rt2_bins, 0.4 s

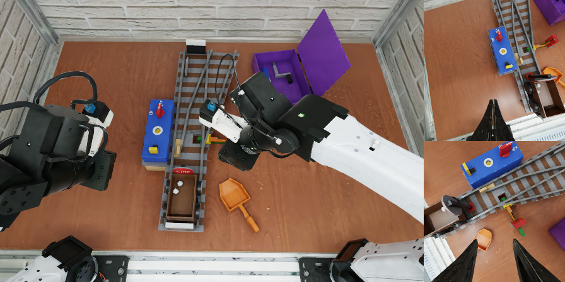R 252 -32 161, 23 41 -88, 87 -49 0, 58. L 206 221 203, 52 -13 -85, -28 -96 -2, 0. Camera -6 6 716, 44 0 -90, 1 -100 0

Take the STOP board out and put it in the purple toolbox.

0 105 144 136 141 113 76 94 128 131 128 129 129 128 255
